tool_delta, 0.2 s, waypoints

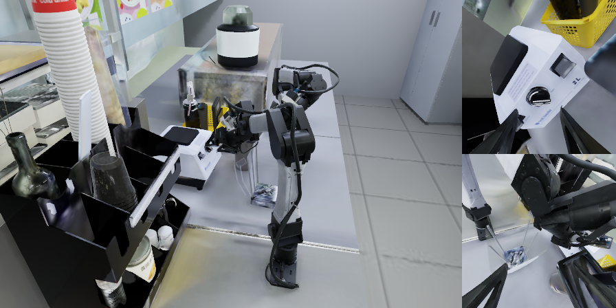R 160 521 1005, -73 40 -55, -67 -28 69, 92. L -65 614 1018, -72 58 38, 69 61 39, 59. Camera 777, 0 54 84, 100 0 0

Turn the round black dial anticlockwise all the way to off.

R493499504498498502500 L501500503503499506499
